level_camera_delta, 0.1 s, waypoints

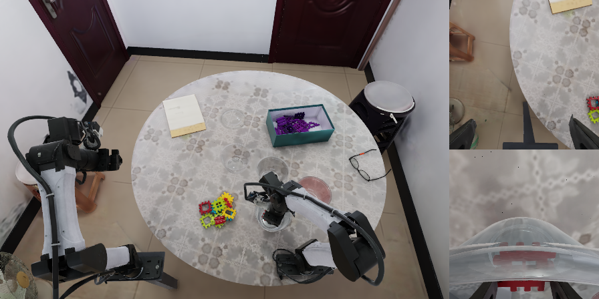R 175 939 312, -4 100 4, 49 -1 87, 50. L -397 661 401, 1 88 47, 100 -3 4, 92. Camera 980, -1 83 56, 100 2 0

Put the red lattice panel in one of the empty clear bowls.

R497498499500500503487 L500500500500500500500
